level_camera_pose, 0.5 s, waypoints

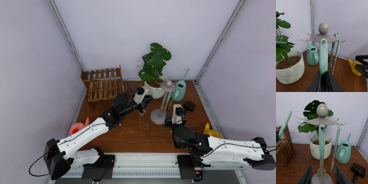R 180 544 317, -4 4 100, 100 -2 4, 38. L 68 515 374, 86 7 51, 52 -3 -86, 13. Camera 883, 0 78 63, 100 0 0
R545636329496504600600498504038 L517629344586507551552497414013

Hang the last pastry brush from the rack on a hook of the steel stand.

L519632344586507551552496414000
